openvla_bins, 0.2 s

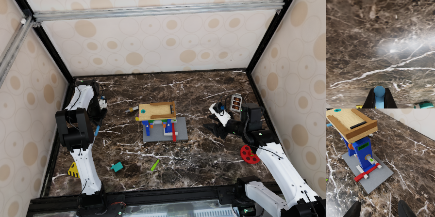R 199 56 828, -68 -15 72, 60 -67 43, 47. L -331 80 986, -3 72 69, 99 12 -8, 13. Camera 927, 0 -54 -84

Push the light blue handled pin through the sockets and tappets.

128 128 128 128 128 128 128 128 128 128 128 128 128 0
